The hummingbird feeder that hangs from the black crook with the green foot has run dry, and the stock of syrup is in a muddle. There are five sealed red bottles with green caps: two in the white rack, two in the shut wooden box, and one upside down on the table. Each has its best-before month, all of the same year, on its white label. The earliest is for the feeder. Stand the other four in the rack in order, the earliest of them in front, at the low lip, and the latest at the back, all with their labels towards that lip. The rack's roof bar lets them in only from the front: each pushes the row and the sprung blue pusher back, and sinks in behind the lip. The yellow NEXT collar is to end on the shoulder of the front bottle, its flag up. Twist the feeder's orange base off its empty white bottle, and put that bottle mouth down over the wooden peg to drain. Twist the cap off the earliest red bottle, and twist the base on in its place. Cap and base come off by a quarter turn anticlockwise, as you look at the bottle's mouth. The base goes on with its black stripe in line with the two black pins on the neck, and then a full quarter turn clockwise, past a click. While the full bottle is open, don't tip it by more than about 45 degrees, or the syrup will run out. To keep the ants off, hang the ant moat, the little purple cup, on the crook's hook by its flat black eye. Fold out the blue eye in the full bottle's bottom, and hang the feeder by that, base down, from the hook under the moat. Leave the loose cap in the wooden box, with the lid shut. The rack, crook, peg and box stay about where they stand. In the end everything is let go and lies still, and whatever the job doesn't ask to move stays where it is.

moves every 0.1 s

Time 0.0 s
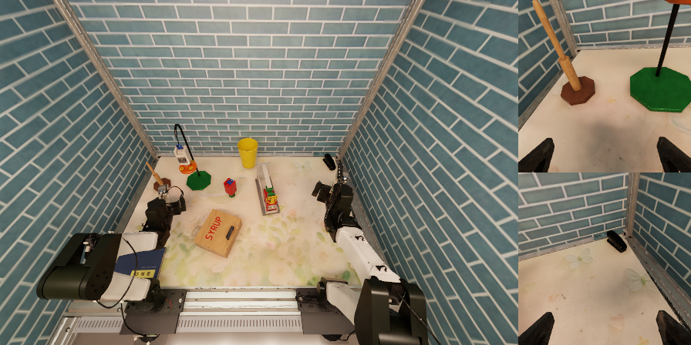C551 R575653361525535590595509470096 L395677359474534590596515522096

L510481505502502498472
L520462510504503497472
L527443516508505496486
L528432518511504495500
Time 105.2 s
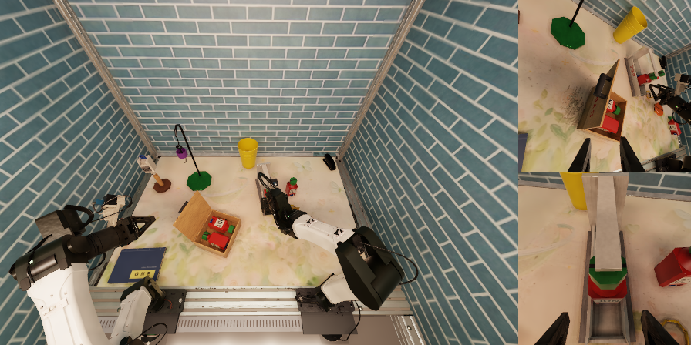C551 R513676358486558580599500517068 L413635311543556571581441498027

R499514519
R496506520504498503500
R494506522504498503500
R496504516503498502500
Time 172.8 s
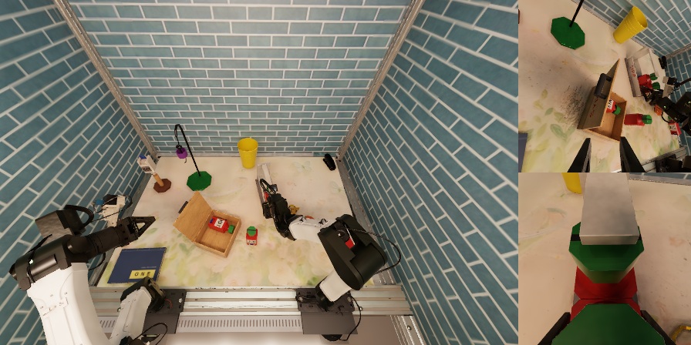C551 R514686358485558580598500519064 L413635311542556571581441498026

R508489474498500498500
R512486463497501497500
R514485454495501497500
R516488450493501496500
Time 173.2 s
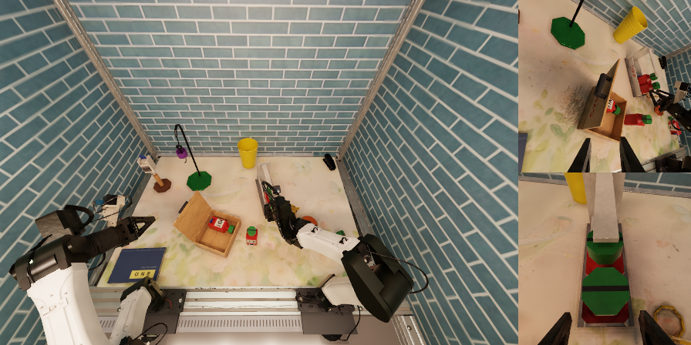C551 R515675350484555582598500519064 L413635311542556571581441498026

R525494457486500495500
R532499466480498494500
R539512472472497492500
R541517473469495492500
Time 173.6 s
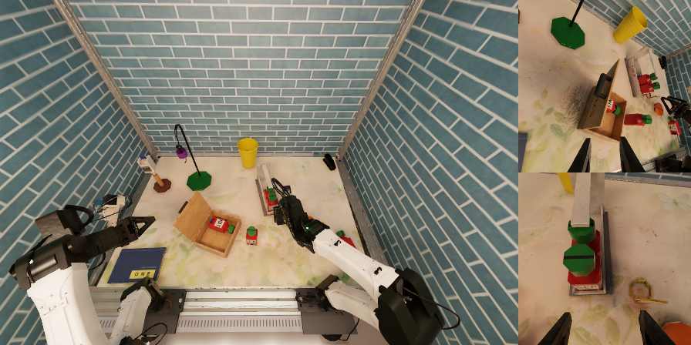C551 R526669342487565575599500516064 L413635311542556571581441498026

R539523469467493492500
R537526465465492493500
R522522470473491495500
R521519472473491496500
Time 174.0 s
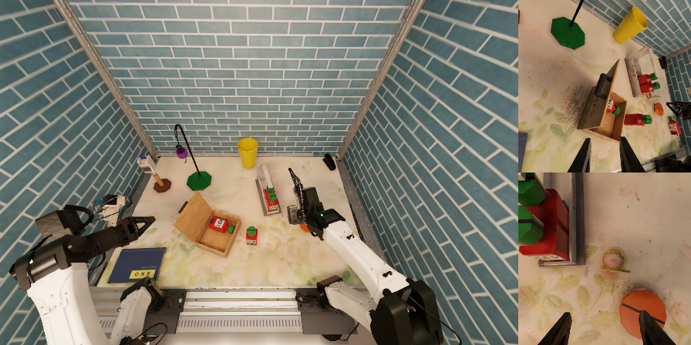C551 R539672337492583556599498517064 L413635311542556571581441498026

R525519472472491496500
R520516478477493497500
R523514477477493497500
R525513474474492497500
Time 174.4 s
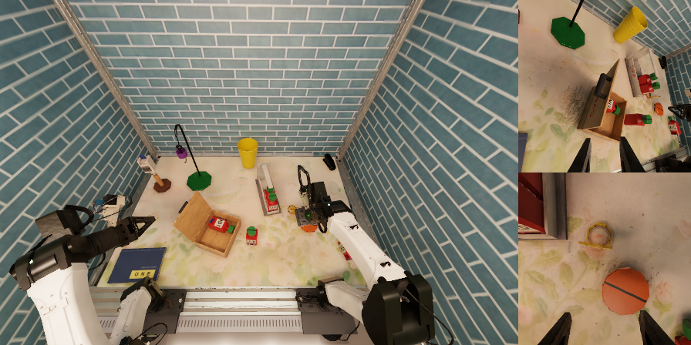C551 R548674333495592538598498519064 L413635311542556571581441498026

R519511478478494498500
R523510477477494498500
R526511473475494498500
R522510478478495499500
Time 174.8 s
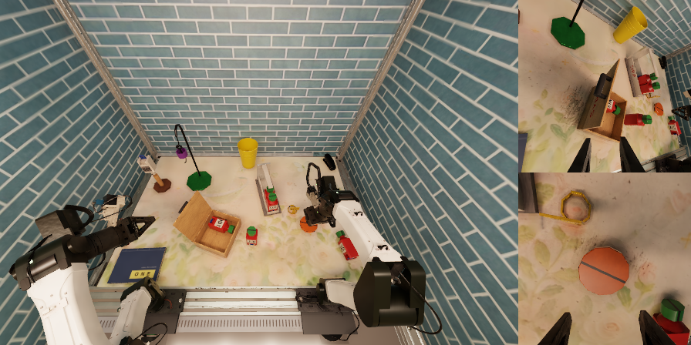C551 R558675330499598521598497520064 L413635311542556571581441498026

R525510476477495497500
R528510474475494496500
R524509477477495497500
R530509475475496497500
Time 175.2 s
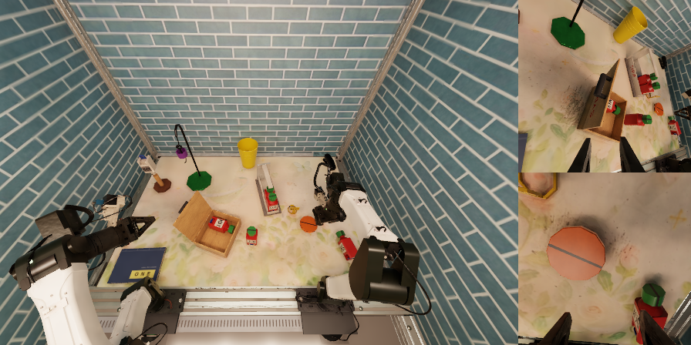C551 R568676328503600505598496521064 L413635311542556571581441498026

R531508472473495497500
R523507475477495498500
R523507474477496499500
R520505474477496499500
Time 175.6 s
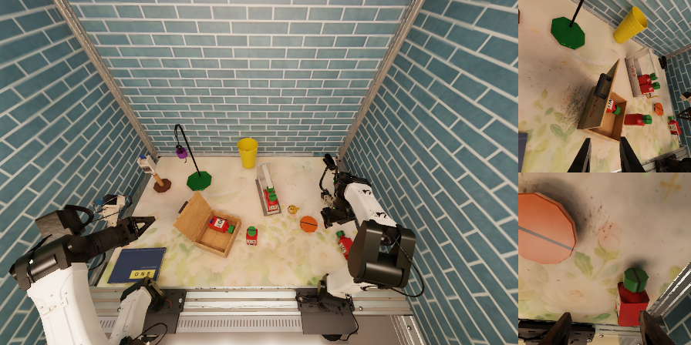C551 R576677325507599491597495522064 L413635311542556571581441498026

R520504476477496500500
R516505478480497500500
R511505477481497501500
R508505479483497502500
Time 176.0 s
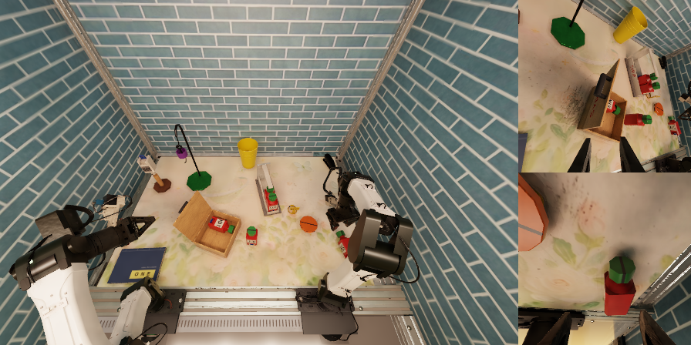C551 R583678322511597477597495524064 L413635311542556571581441498026

R507505481484498502500
R506505482485499502500
R505504482485499502500
R504504482486499503500
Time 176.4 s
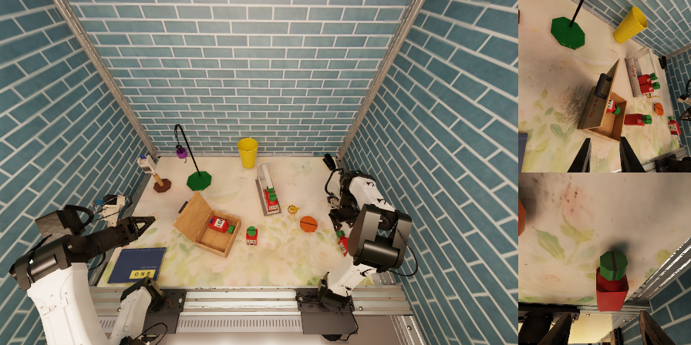C551 R587679321512595471597495525064 L413635311542556571581441498026

R504504482486499503500
R502504483486499503500
R499503484488499504500
R497503485489499504500
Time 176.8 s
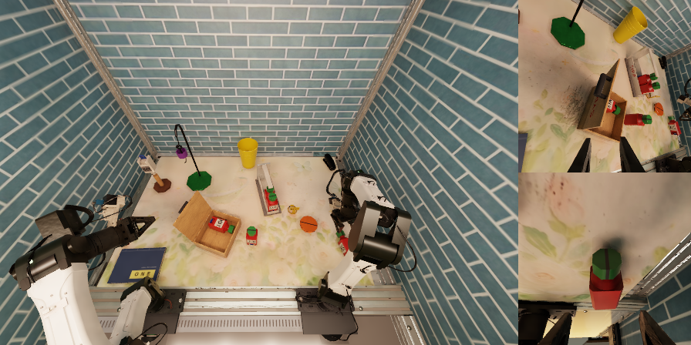C551 R589680321513594468597495525064 L413635311542556571581441498026

R496502484490499504500
R495502485490499504500
R495502485490499504500
R495502485490499505500
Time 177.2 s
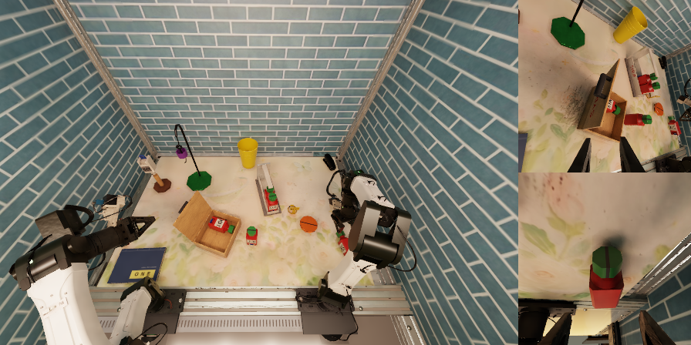C551 R589680320513593466597496525064 L413635311542556571581441498026

R495501487491499504500
R496500490494500503500
R497499495497500502500
R498499498
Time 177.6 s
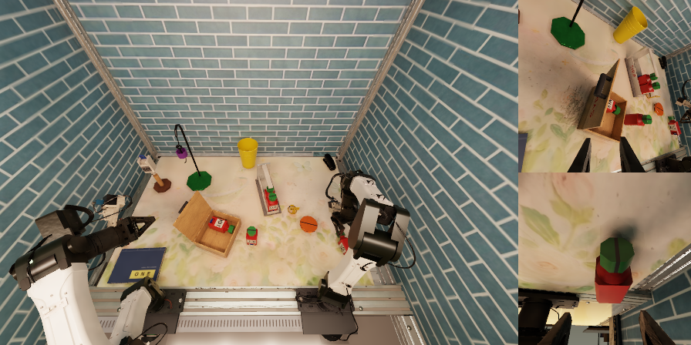C551 R588680317511591460597500526064 L413635311542556571581441498026

hold
hold
hold
hold
R503511496
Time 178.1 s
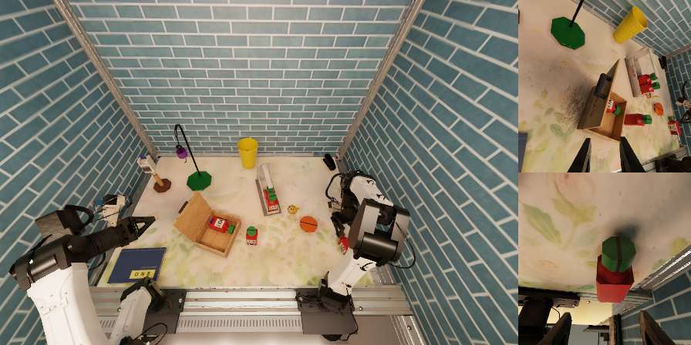C551 R588680317510591459597501526064 L413635311542556571581441498026

R507521491501502500500
R509529487
R509529488501502499500
R509525494503501498500
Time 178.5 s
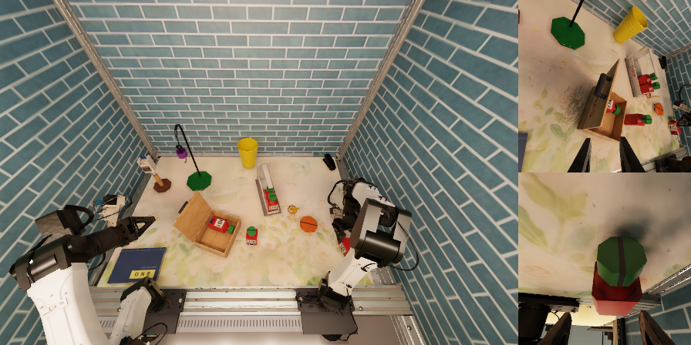C551 R590686312507590457597503522064 L413635311542556571581441498026

R507517499504500498500
R507515499503500498500
R506514498
R505514496
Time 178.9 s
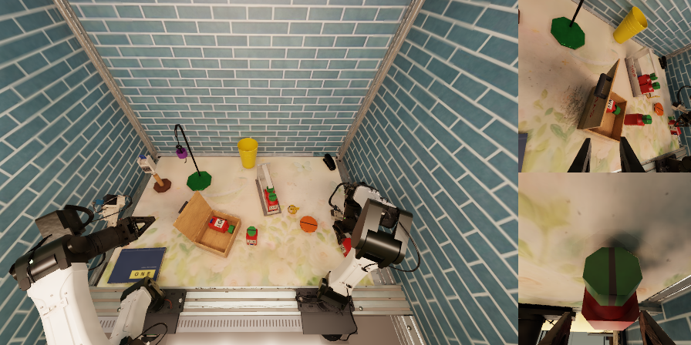C551 R591690312507591460598502521064 L413635311542556571581441498026

R505513495
R505513496
R505513496501500498500
R505513495
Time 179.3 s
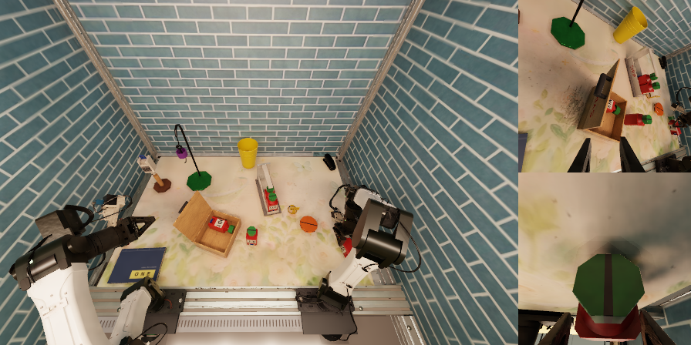C551 R592693311507592460598502521064 L413635311542556571581441498026

R504511495
R503508497
R503506498
R502505498
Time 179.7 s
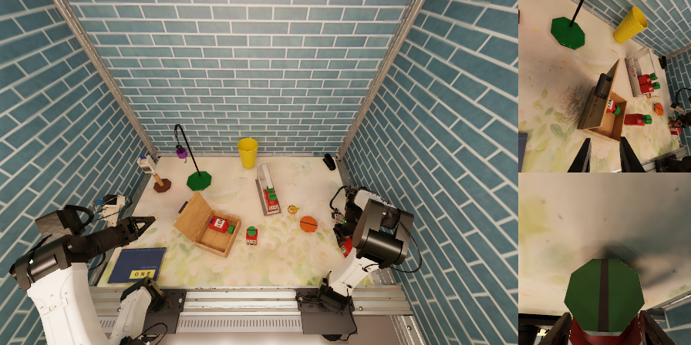C551 R593694310507592461598502520064 L413635311542556571581441498026

R502505497
R502505497
R502504497
R501502499
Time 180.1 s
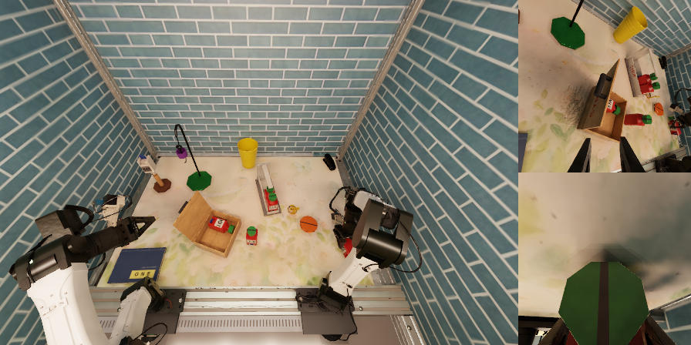C551 R593695310508592461598501521064 L413635311542556571581441498026

hold
hold
hold
R500500499500500500472
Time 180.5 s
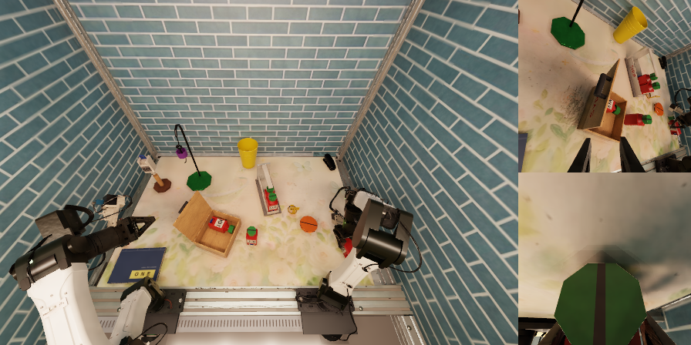C551 R593695310508592461598500521064 L413635311542556571581441498026

R500500499500500500472
R500499500500500500485
R500499500500500500492
R500499500500500500491
R500499500500500500491
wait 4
R498481500500500501490
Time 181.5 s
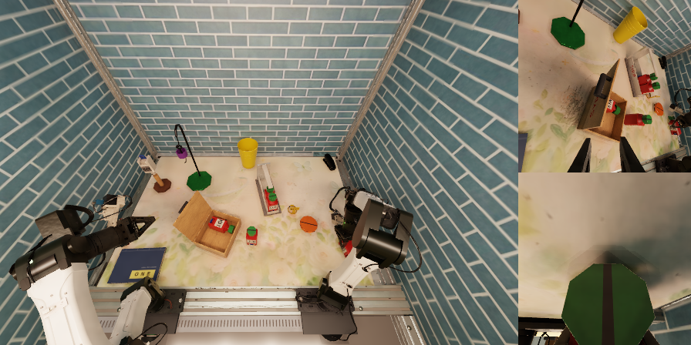C551 R593695310508591461598500521046 L413635311542556571581441498026

R496463500500499502490
R490453511506496506490
R484449522513493510490
R479455528517491514490
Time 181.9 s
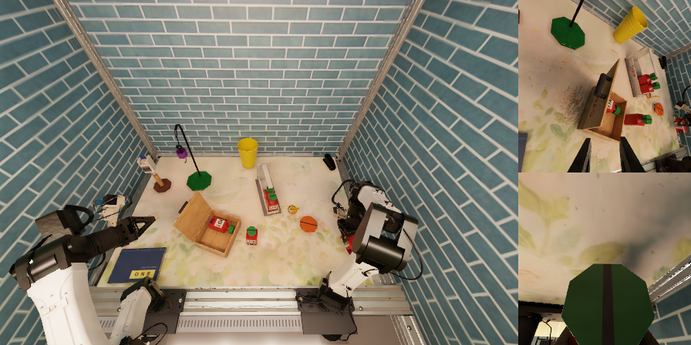C551 R592684314506594468597502524046 L413635311542556571581441498026

R474462530518489516490
R471469532519488518490
R471472533520487518490
R471473536522487518490
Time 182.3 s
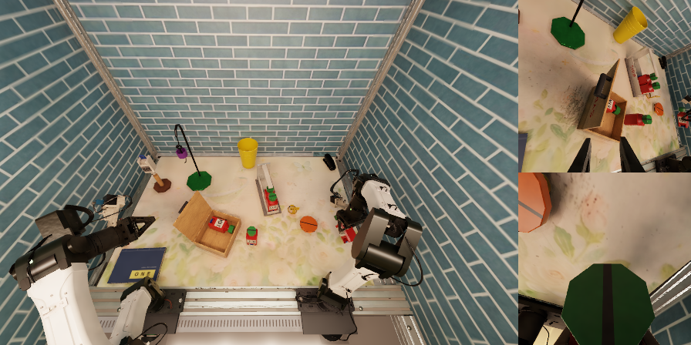C551 R587678322494598483593512535046 L413635311542556571581441498026

R471473539524487518490
R472474542526487518490
R473475546528488518490
R474477550530488517490
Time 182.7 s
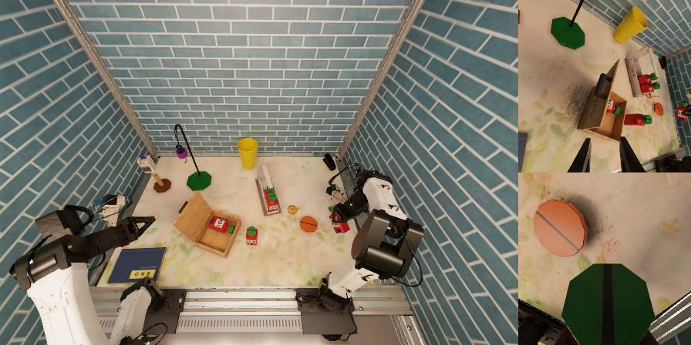C551 R581674331479598499586519547046 L413635311542556571581441498026

R475478553531488517490
R474481554531488518490
R474484555531487518490
R472489552529487519490
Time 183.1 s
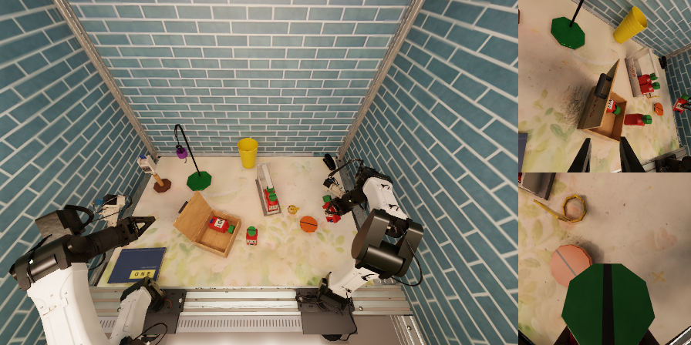C551 R575673342464592517578519559046 L413635311542556571581441498026

R471494548527487520490
R470494547528487520490
R469494546528487520490
R470493547529487521490
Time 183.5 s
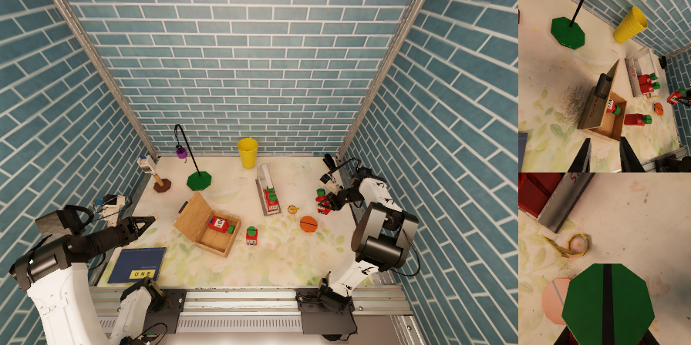C551 R570675352448580529568518571046 L413635311542556571581441498026

R470492548530487521490
R470494547530487521490
R470494546531487521490
R470496545531487521490
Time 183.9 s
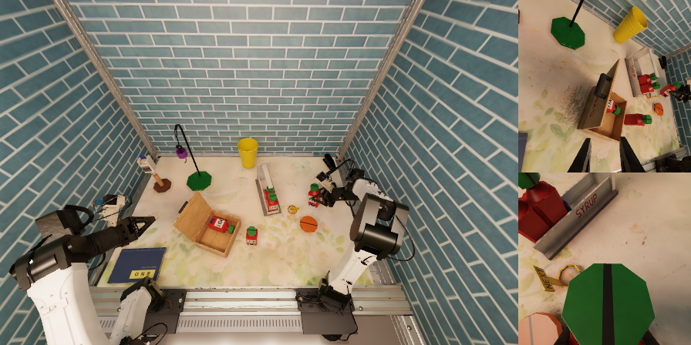C551 R563679363433564538558514580046 L413635311542556571581441498026

R472498544532487521490
R477504534526490517490
R482506524520492513490
R487499515515494510490
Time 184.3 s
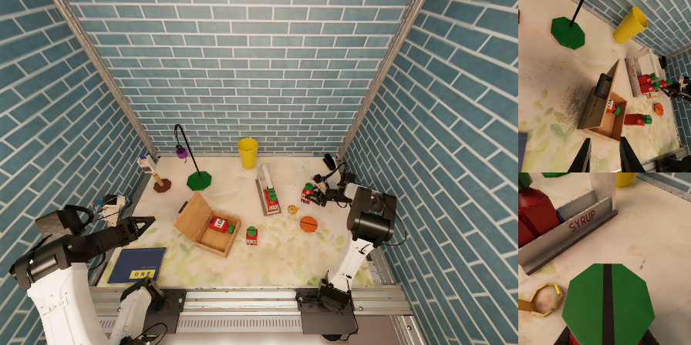C551 R559687371424550542552508585046 L413635311542556571581441498026

R490496512512495508490
R491500508509496506490
R492504505507497505490
R492507503505497504490
